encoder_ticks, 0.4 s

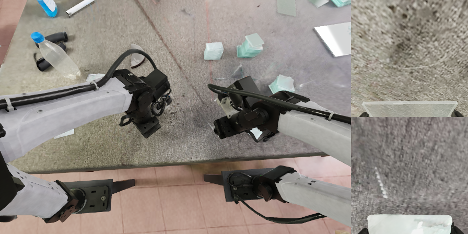R joints 22 77 38 -44 0 6, 204 -213 45, 13 7 -99, 29 -96 -3, 73. L joints -44 107 70 -55 -1 9, 233 82 44, 0 4 -100, -80 -60 -2, 73. Camera 60 -3 574, 35 -5 -94, -6 -100 3
2301,2920,2481,1551,2043,2112,73,1548,3263,2841,1418,2038,2152,73

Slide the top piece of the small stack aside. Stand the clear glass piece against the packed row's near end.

2457,2998,2576,1542,2112,2407,66,1631,3137,2702,1539,2073,2171,66
